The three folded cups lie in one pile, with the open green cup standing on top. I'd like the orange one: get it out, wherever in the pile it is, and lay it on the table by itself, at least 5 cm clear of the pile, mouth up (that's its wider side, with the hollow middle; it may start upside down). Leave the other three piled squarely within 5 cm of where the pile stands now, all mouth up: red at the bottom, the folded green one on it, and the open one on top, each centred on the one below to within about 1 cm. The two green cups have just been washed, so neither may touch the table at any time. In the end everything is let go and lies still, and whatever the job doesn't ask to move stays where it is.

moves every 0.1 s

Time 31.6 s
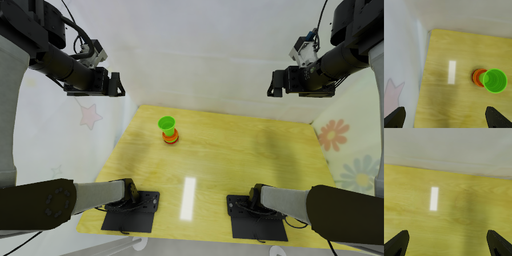C555 R570570331503588548600499494092 L433569336503588548600500493092

R493503500501498501500
R486506500502496501500
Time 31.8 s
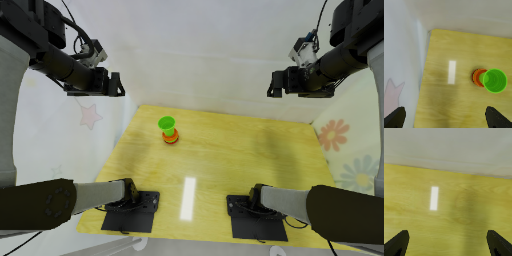C555 R570571331503588547600500494092 L433569336503588548600500493092

R475511499505492502500
R463512497508489503500
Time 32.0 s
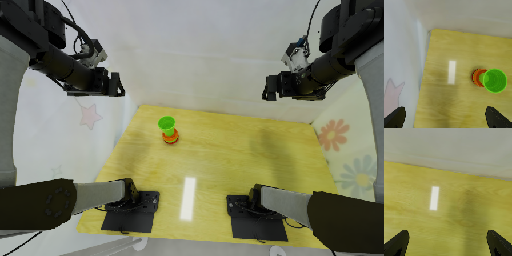C555 R566574331501587549600500499092 L433569336503588548600500493092

R461510495508489504500
R459511495508488505500
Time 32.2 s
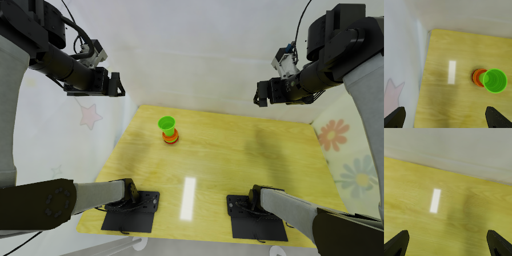C555 R562576331498586551600500504092 L433569336503588548600500493092

R458513496508488506500
R456515495507487506500
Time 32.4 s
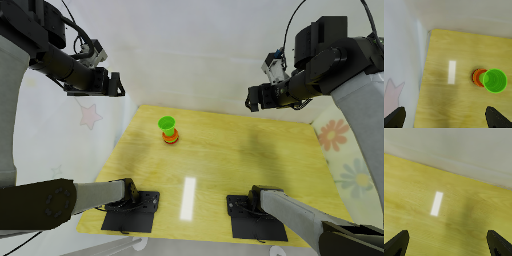C555 R554579331492583555599501513092 L433569336503588548600500493092

R455515495507487506500
R455515495507488507500
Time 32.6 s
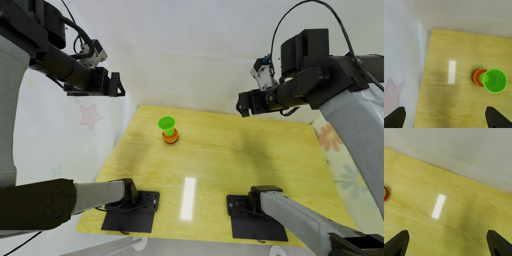C555 R547582331486580558598502521092 L433569336503588548600500493092

R456516495506488507500
R457516494506488506500
